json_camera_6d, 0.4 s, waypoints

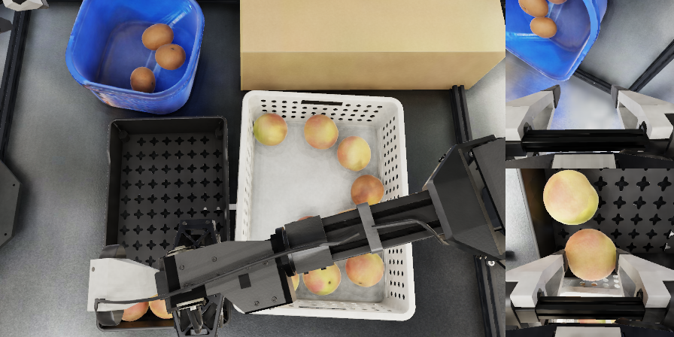R -74 165 603, -4 28 96, -5 -96 28, 50. L -321 -216 579, 23 -11 97, -90 37 25, 60. Camera 691, 2 -28 -96
{"right": {"position": [-0.074, 0.165, 0.603], "rotation": [-0.998, 0.036, -0.047, -0.048, -0.960, 0.278], "gripper": 0.050}, "left": {"position": [-0.321, -0.216, 0.579], "rotation": [0.382, 0.924, 0.014, -0.896, 0.367, 0.250], "gripper": 0.060}}

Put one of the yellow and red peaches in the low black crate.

{"right": {"position": [-0.072, 0.169, 0.624], "rotation": [-0.999, 0.028, -0.032, -0.036, -0.960, 0.277], "gripper": 0.044}, "left": {"position": [-0.336, -0.213, 0.585], "rotation": [0.452, 0.891, 0.038, -0.865, 0.427, 0.263], "gripper": 0.060}}
